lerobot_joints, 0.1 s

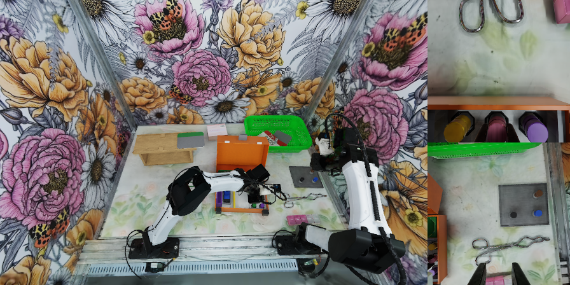R joints -18 66 74 -71 -5 -12, 250 -367 250, 46 -5 -89, -9 -100 0, 25. L joints -63 125 89 -27 14 28, 200 -172 44, -1 -51 -86, -100 7 -3, 17. Camera -155 65 881, 65 -2 -76, -2 -100 0
{"right_j1.pos": -18.3, "right_j2.pos": 66.1, "right_j3.pos": 74.1, "right_j4.pos": -71.4, "right_j5.pos": -5.0, "right_j6.pos": -11.6, "right_grip.pos": 26, "left_j1.pos": -62.8, "left_j2.pos": 124.8, "left_j3.pos": 89.3, "left_j4.pos": -26.8, "left_j5.pos": 13.9, "left_j6.pos": 28.1, "left_grip.pos": 18}

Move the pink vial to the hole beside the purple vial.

{"right_j1.pos": -18.3, "right_j2.pos": 66.1, "right_j3.pos": 74.1, "right_j4.pos": -71.4, "right_j5.pos": -5.0, "right_j6.pos": -11.6, "right_grip.pos": 27, "left_j1.pos": -62.8, "left_j2.pos": 124.8, "left_j3.pos": 89.3, "left_j4.pos": -26.8, "left_j5.pos": 13.9, "left_j6.pos": 28.1, "left_grip.pos": 0}
